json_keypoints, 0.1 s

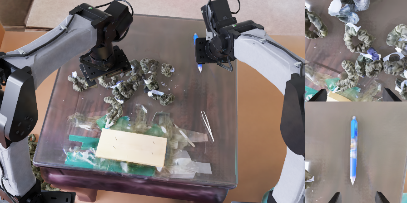R 439 -140 93, 45 6 -89, 12 -99 -1, 44. L 338 141 98, 4 2 -100, 49 -87 0, 74. Camera -88 -7 843, 44 3 -90, 5 -100 0
{"right": {"points": [384.6, -147.7, 199.4, 435.2, -108.3, 93.0, 442.8, -172.0, 92.4]}, "left": {"points": [334.0, 138.7, 218.1, 361.1, 100.1, 98.2, 315.4, 181.8, 98.1]}}

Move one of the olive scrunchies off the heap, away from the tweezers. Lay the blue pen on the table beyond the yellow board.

{"right": {"points": [395.2, -136.5, 196.9, 449.3, -98.7, 91.6, 455.9, -162.7, 91.7]}, "left": {"points": [335.9, 128.2, 213.0, 359.6, 89.3, 92.6, 312.1, 169.3, 93.4]}}
